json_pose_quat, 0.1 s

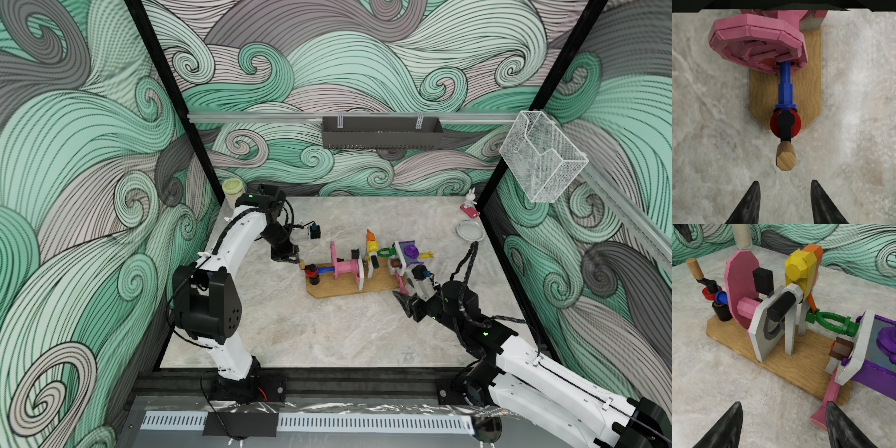R 235 -121 151, 70 57 -43, 63 -78 0, 59. L 326 193 175, 6 -35 -93, -99 -16 0, 38. Camera -132 66 861, 65 1 -76, 1 -100 0
{"right": {"position": [0.235, -0.121, 0.151], "rotation": [0.178, -0.797, -0.283, -0.503], "gripper": 0.059}, "left": {"position": [0.326, 0.193, 0.175], "rotation": [0.117, 0.749, -0.637, 0.140], "gripper": 0.038}}

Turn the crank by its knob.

{"right": {"rotation": [0.178, -0.798, -0.283, -0.502], "gripper": 0.060}, "left": {"position": [0.325, 0.195, 0.173], "rotation": [0.112, 0.748, -0.639, 0.138]}}
